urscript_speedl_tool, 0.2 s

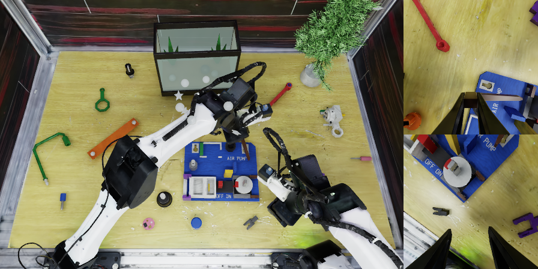R 220 781 156, -19 96 19, 71 1 70, 63. L 131 795 374, 43 89 14, 26 2 -96, 19. Camera 857, 1 91 42, 100 -1 0

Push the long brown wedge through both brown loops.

speedl(in_tool([0.000, 0.000, 0.000, 0.00, 0.00, 0.00]), a=5) # right
rq_move(76) # right
speedl(in_tool([0.027, 0.046, 0.061, -0.19, 0.07, 0.35]), a=5) # left
rq_move(240) # left
